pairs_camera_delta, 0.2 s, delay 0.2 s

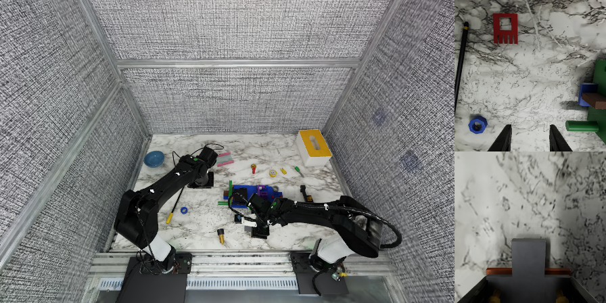R 121 347 852, -26 60 75, 7 -77 64, 67. L -108 153 870, 0 42 91, 100 -1 0, 33. Camera 897, -1 -64 -77

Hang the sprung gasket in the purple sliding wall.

R: position x=-9 y=-31 z=-26 rotation rx=-1.7 ry=-0.6 rz=+4.7 grip=-6 | L: position x=+0 y=+0 z=+0 grip=+1
